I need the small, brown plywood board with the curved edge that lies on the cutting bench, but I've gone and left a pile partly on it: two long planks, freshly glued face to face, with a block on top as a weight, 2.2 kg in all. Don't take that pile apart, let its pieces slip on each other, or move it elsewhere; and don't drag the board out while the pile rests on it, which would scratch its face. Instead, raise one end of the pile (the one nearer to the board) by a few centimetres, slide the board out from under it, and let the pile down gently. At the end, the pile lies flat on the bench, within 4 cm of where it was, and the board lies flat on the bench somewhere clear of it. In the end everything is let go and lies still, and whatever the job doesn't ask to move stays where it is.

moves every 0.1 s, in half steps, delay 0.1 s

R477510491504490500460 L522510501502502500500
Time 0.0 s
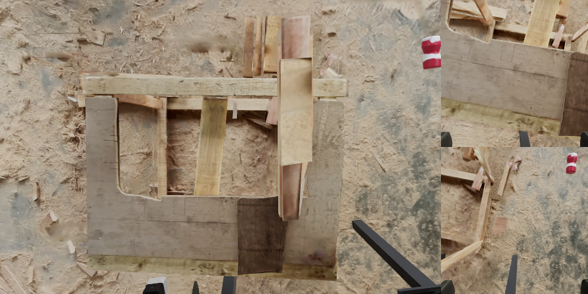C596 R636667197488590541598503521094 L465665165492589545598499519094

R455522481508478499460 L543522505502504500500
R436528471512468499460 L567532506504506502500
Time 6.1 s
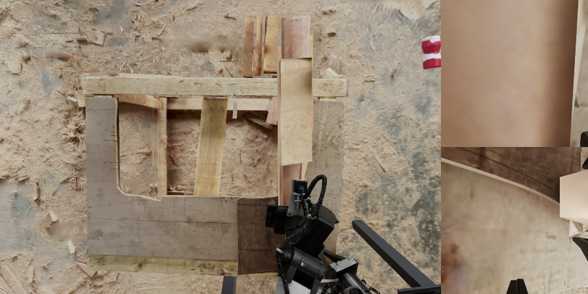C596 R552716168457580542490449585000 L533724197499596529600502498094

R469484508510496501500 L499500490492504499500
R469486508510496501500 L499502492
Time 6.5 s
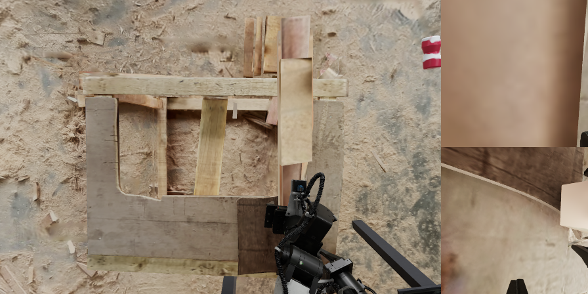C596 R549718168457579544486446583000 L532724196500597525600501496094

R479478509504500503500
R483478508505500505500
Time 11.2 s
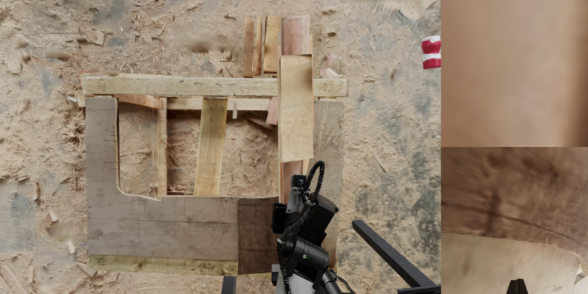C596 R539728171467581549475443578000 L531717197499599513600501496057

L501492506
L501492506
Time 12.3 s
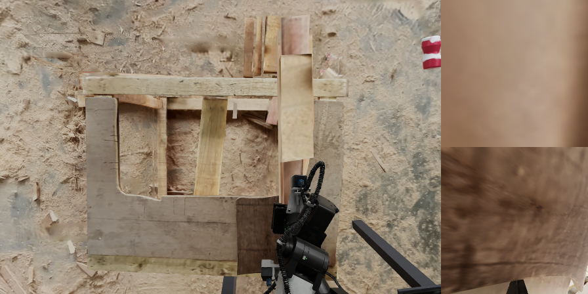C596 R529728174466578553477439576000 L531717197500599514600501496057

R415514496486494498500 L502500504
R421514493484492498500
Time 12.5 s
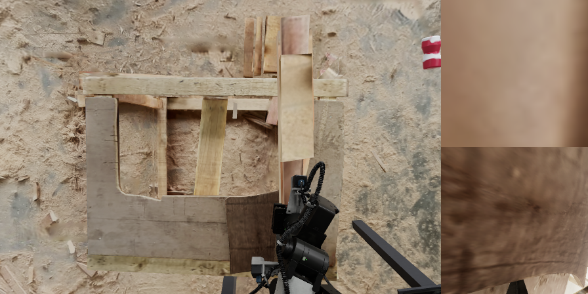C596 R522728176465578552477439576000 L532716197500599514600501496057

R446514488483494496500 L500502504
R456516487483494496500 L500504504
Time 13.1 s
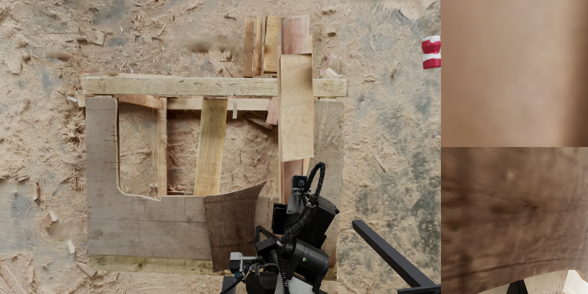C596 R509728178464579550477440577000 L532716197500599514600501496057

R480514484485496496500 L500504502
R478514485486496498500 L500504502
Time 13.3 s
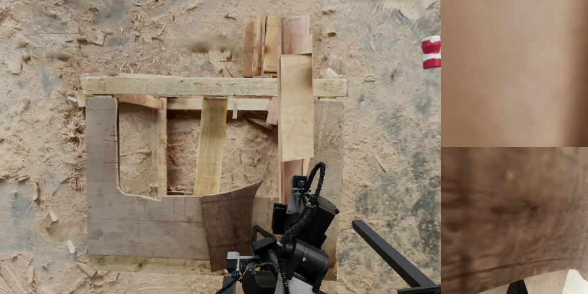C596 R508728178465579550476441577000 L532716197500599514600501496057

R478512485488496497500 L502504502
R482512484488496499500 L500504502
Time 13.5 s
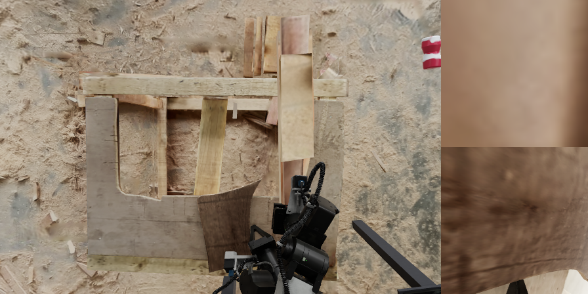C596 R507728178465579549476441577000 L532716197500599514600501496057

R482508486488496499500 L500504502
R480504484488496499500 L500504502
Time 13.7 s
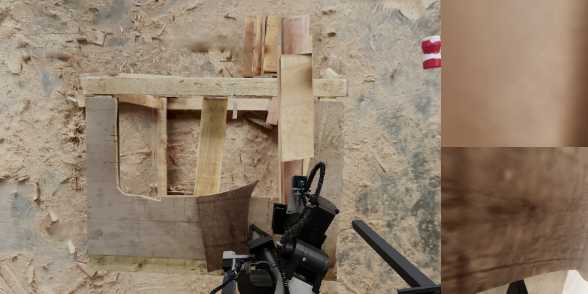C596 R506728178465580549475441577000 L532716197500599514600501496057

R482504484488496499500 L502504502
R486504484488496499500 L502504502
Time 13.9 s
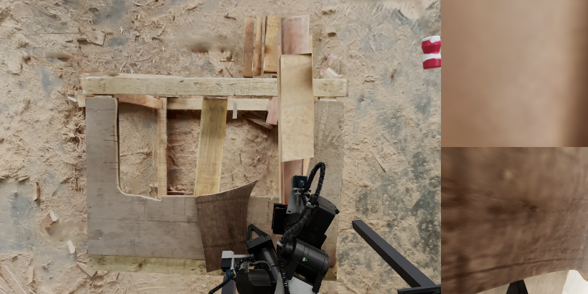C596 R505728178465580549475442577000 L532716197500599515600501496057

R492504485488496499500
R492506485488496501500
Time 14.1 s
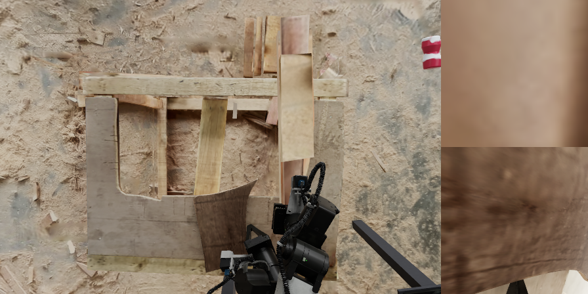C596 R505728178465580549475442577000 L532716197500599515600500496057

R492506485488496501500
R492504485488496501500
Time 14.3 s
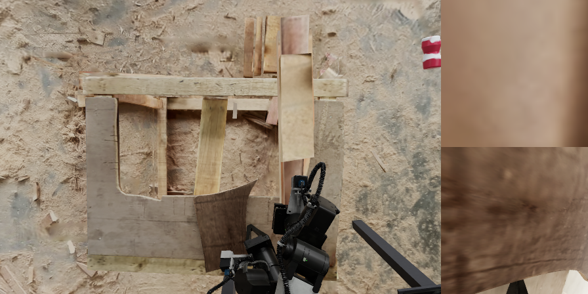C596 R505728178465580549475442578000 L532716197500599515600500496057

R492504485490496501500
R495506489492498501500
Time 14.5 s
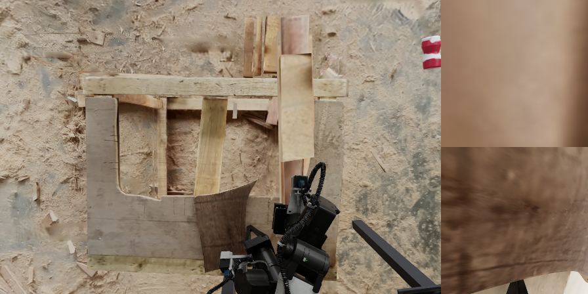C596 R504728177464581546474444579000 L532716197500599515600500496057

R497506492
R500504496
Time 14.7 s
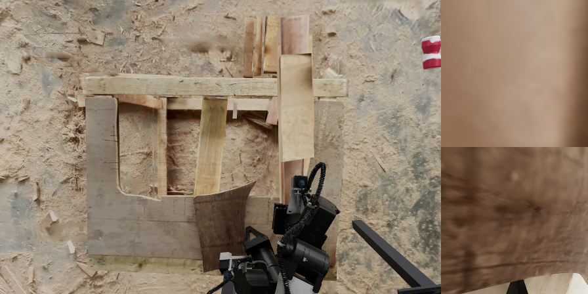C596 R504728177464582545474445579000 L532716197500599515600500496057

R500506498
R502506498
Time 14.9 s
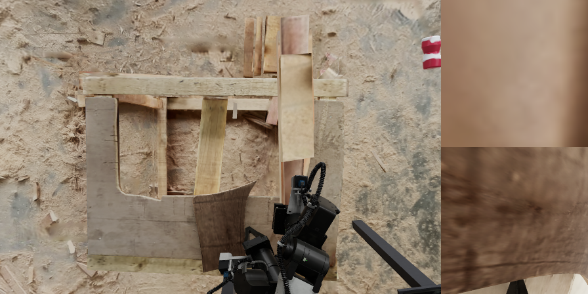C596 R504728176464582545474445580000 L532716197500599515600500496057

R502504500
R502506500
R502506500
R502504498
R502504498
R502506500
R512486497 L500504498
R523470493 L500504496502500502490
R549456486 L499510494
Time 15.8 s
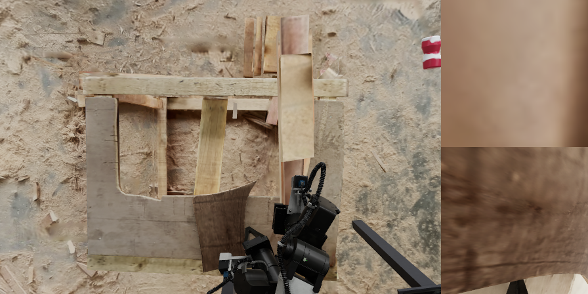C596 R504728176464582545474445580000 L532716197500599515600500497057

R574444479 L499512492504500502490
R572440481 L497510492
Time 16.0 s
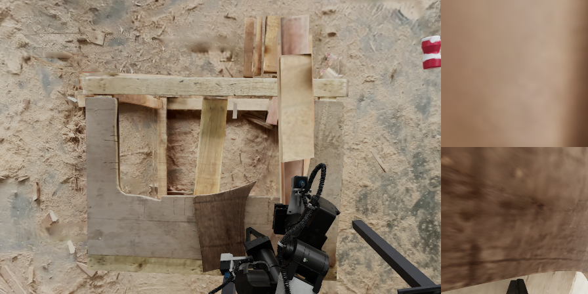C596 R508728175465583543473447581000 L532718197500599516600500497057

R575438485 L497510490504500502490
R577434487507502507500 L497510490
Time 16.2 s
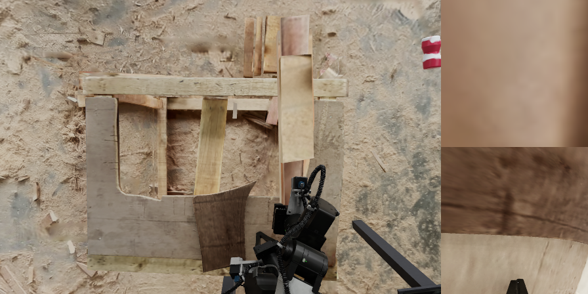C596 R513728173467585541471449581000 L532719197500598518600500497057

R587430487507502509500 L497512490504500503490
R581424490510502513500 L495512491504500503490
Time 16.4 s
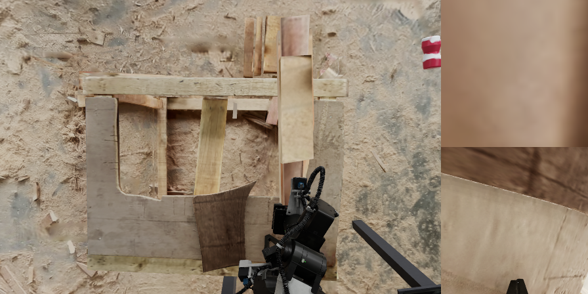C596 R523728170470587540469452582000 L532720196500598519600501497057

R572420493510502517500 L495514491504500503490
R568416494512504519500 L495512491504500502490
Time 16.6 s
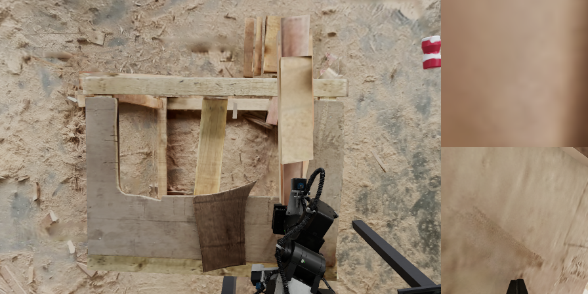C596 R530727168471587539468453582000 L532722196500598521600501497057

R568414496513504521514 L495510491
R572416495512504519506 L495510493502500502490
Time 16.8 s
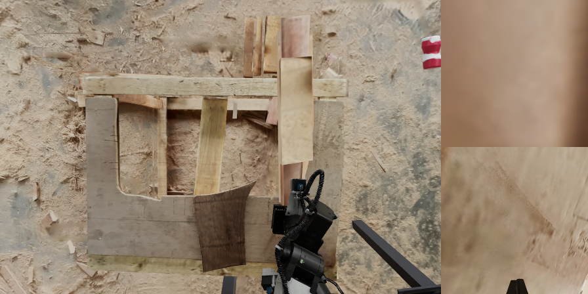C596 R536725167471587539469453582003 L532723196500597523600501496057

R572422497512502519500 L495508493502500502490
R574422499512504517500 L495510491502500502490
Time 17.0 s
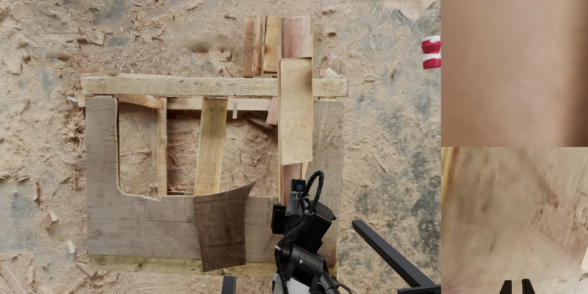C596 R543722165470587539469452582003 L532724196500597524600501496057

R577422503512504517507 L497508490502500502490
R577422505512504515507 L497508492
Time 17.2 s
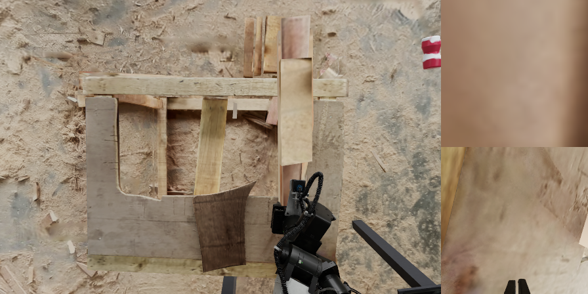C596 R548719164468586540470451582005 L532725196500597525600501496057

R583422506506508519533 L497506490500498502490
R590424507500514520529 L497508490500498502490
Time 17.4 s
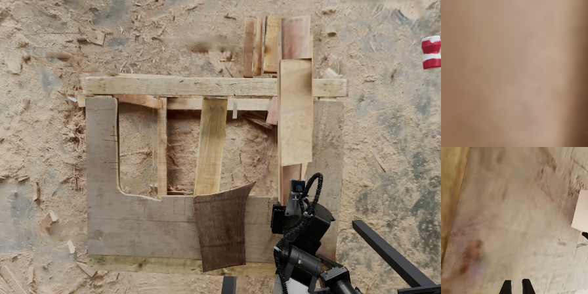C596 R553715162465585540472450582022 L532726196500597526600501496057

R586432510496516521515 L495508491
R582436514493520523533 L495508489500500502490
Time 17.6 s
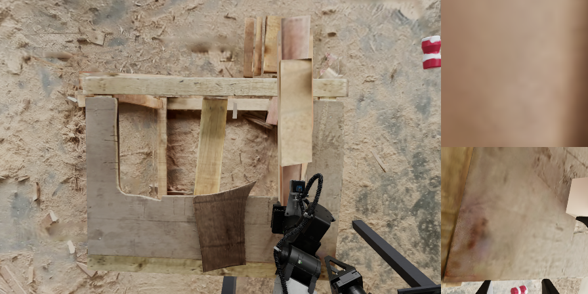C596 R559710162462584539477450584037 L532726196500596527600501496057

R574444511492520521533 L495510489
R569450508492518519518 L495512489
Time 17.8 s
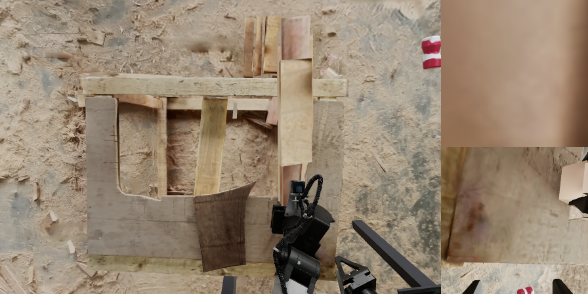C596 R563707163459583538483453586069 L532726196501596528600500496057

R559456507494516517500 L494514487
R553464508496514517524 L494514487
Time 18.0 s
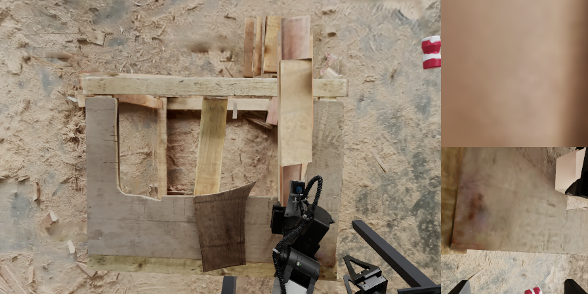C596 R566705162458583537486454588070 L532726196501596529600500496057

R547468508498514514524 L494516487497498504490
R541470507499512512513 L494516487495498505490
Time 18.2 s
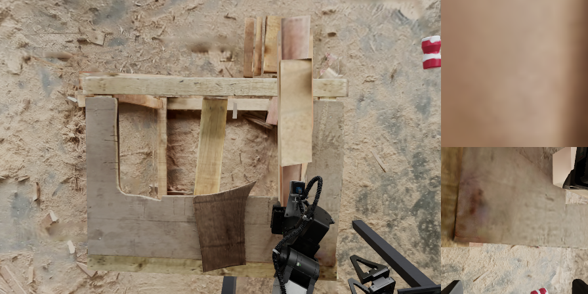C596 R569703162456583535490457590093 L532726196501596529600500496057

R537470508501512512500 L494516487495498505490
R535472510501512512500 L494518485495498505490
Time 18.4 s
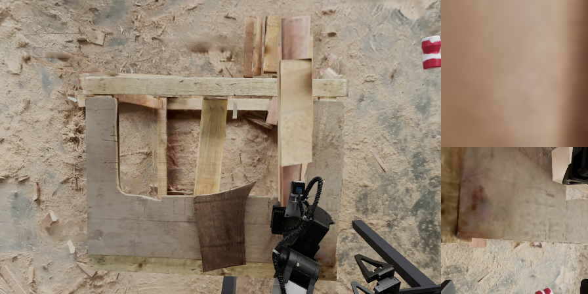C596 R570702162455583534492459591093 L532726196501595530600500496057

R537472510501512512500 L494518485495498505490
R538470512503510512500 L494518485495498505490
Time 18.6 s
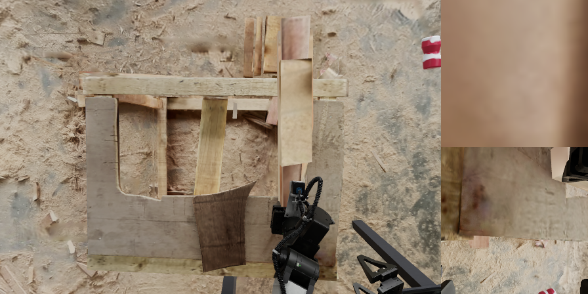C596 R572702162455583533495460592093 L532726196501595530600500496057

R533474510505510509500 L494518485492498503490
R527478509505508507500 L494518485492498503490
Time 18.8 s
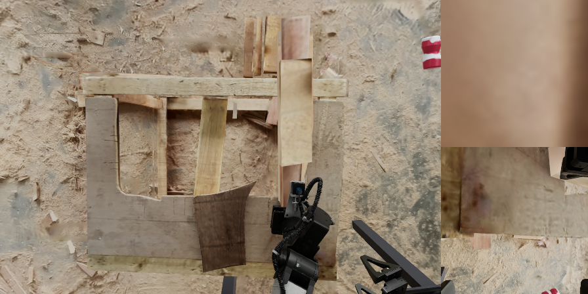C596 R573701162454582533496461592093 L532726196501595531600500496057

R521482510507506507500 L494518485492498503490
R522482512507506507500 L494518485493498505490
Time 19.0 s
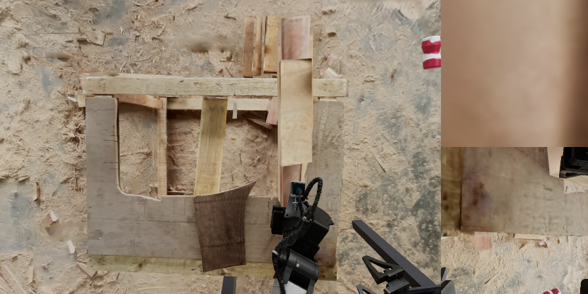C596 R573701162454583532496462592093 L532726196501595531600500496057

R520480512509506507500 L494518485492498503490
R520480512509506507500 L494516487492498503490
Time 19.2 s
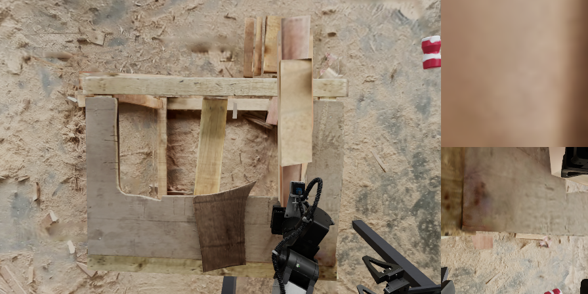C596 R574701162454583532497462592093 L532726196501595531600500496057

R515480510509506505500 L494516487492498503490
R511486511508504503500 L494516487492498503490
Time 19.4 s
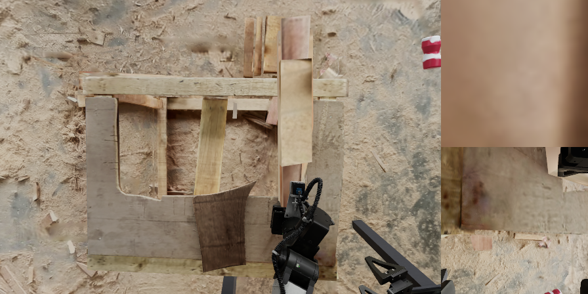C596 R575699162452581534498461592093 L532726196501595531600500496057

R507494509506504499500 L494516487492498503490
R505500507 L494516487492498503490
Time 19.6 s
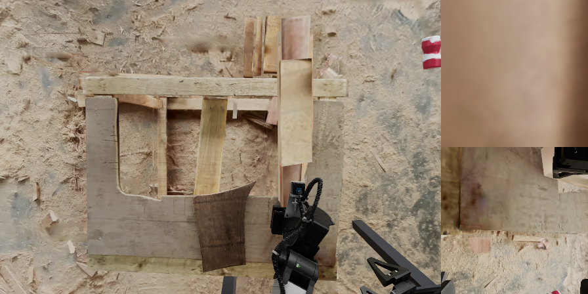C596 R575698162451580534499460592093 L532726196501595531600500496057

R503500506 L494516487492498503490
R502500504 L494516487492498503490
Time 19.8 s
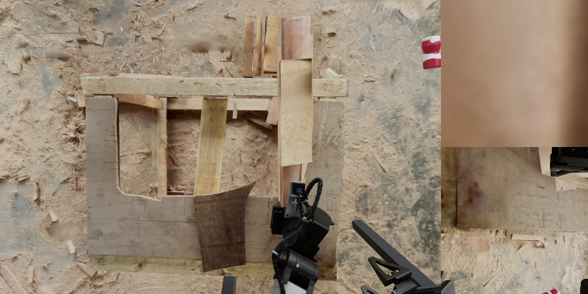C596 R575698163452580536500459591093 L532726196501595531600500496057

L494516487492498503490
L494516487492498503490
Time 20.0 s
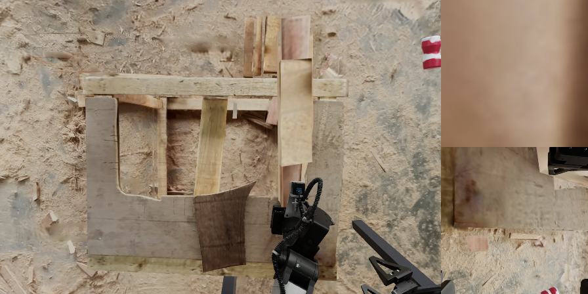C596 R575698163452580536500459591093 L532726196501595531600500496057

L494516487492498503490
L494516487492498503490
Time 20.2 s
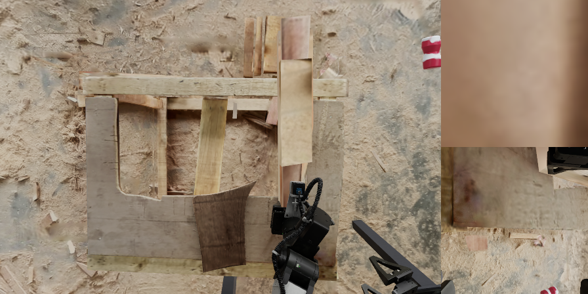C596 R576698163453580537500458591093 L532726196501595531600500496057

L490504481491500505529
L485492476489504507529
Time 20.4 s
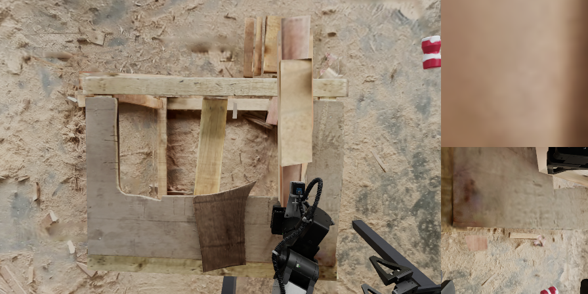C596 R576698163453580537500458591093 L532726196501595531600500496059

L489472455491504507534
L488456431493504507511
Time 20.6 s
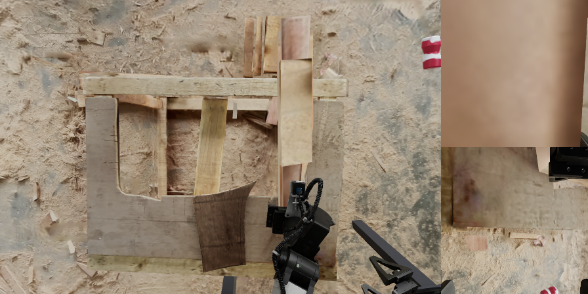C596 R576698163453580537500458591093 L533726197502595532600499497089

L479426408497504504506
L463410396497502506500
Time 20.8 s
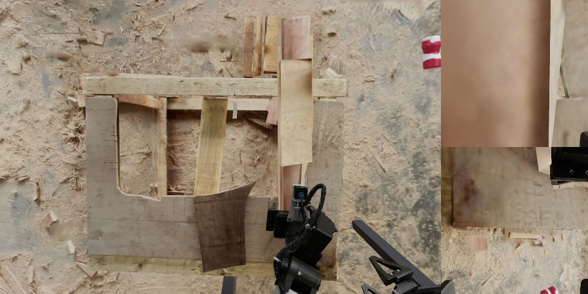C596 R576698163453580537500458591093 L535720193505593537600496497094

L440404401495500511500
L424410404494500515500
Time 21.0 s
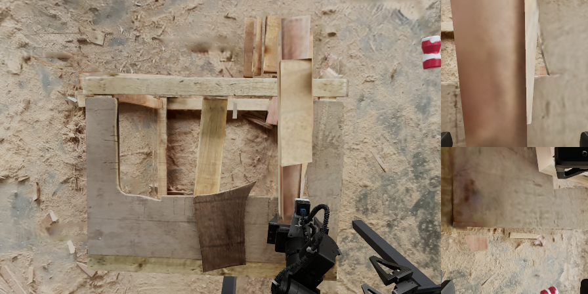C596 R576698163453580537500458591093 L534708189508590543600492497094

L412422406490502519500
L408430404487502522500
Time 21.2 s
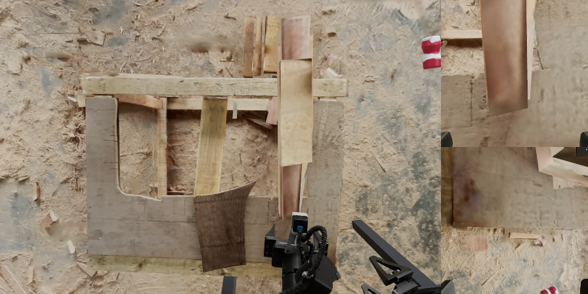C596 R576698163453580537500458591093 L531699185509587548600491497094

L413442410485504522500
L418450419483504522500
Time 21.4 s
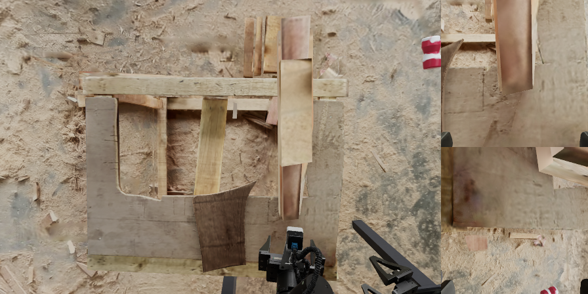C596 R576698163453580537500458591093 L527692180509586550600491498094

L434472437483506522500
L452490451482508520500
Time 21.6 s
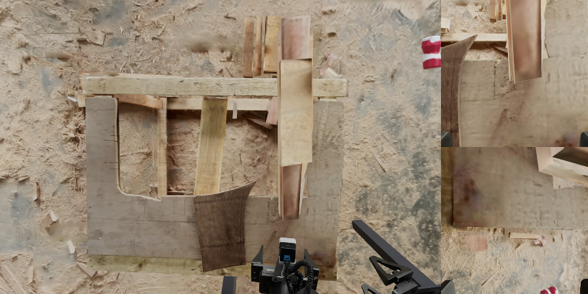C596 R576698163453580537500458591093 L524688178508586551600492499094

L461508458480508521500
L463512464480508519500
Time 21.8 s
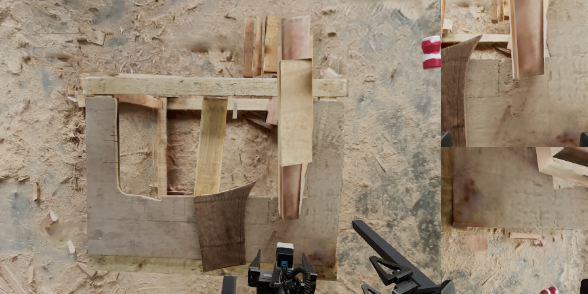C596 R576698163453580537500458591093 L523687177507586550600492499094

L466510466482506518500
L468510468482506518500
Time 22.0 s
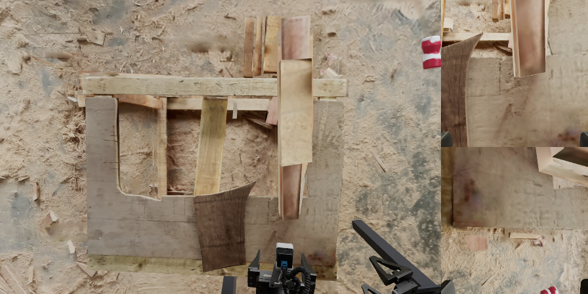C596 R576698163453580537500458591093 L522687176507587549600493499094

L472508469484506516500
L477510473486506514500
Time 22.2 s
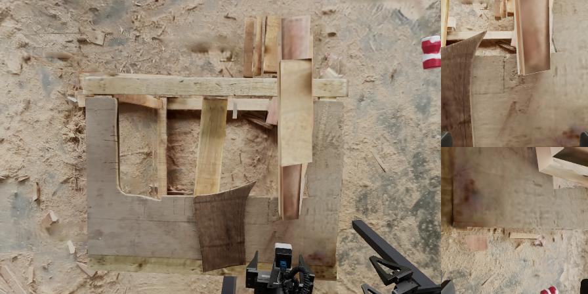C596 R576698163453580537500458591093 L521687176505587548600496497094

L481514474485504510500
L487514477489502507500
